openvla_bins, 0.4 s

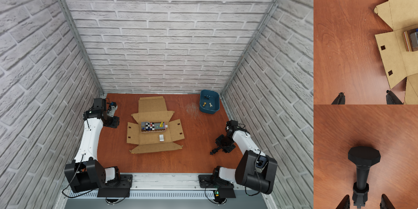R 431 291 854, 4 60 80, 56 65 -51, 40. L -270 116 804, 6 26 96, 98 15 -10, 47. Camera 901, 1 -63 -78

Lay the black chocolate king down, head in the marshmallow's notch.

130 138 150 128 137 138 107 128 128 128 128 128 128 128
